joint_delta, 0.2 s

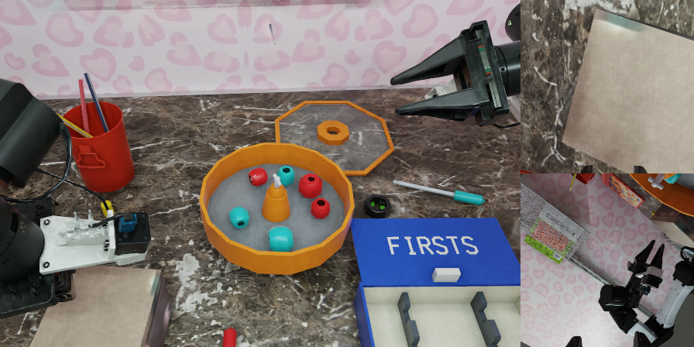R joints -4 108 96 -82 -74 47, 355 -172 257, 5 96 -27, -79 -12 -60, 32. L joints -25 65 54 -62 -1 56, 211 209 137, 27 -10 -96, -95 -17 -25, 23. Camera -56 19 543, 71 -4 -70, -6 -100 0

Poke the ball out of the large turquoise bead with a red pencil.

L593487521613578407501
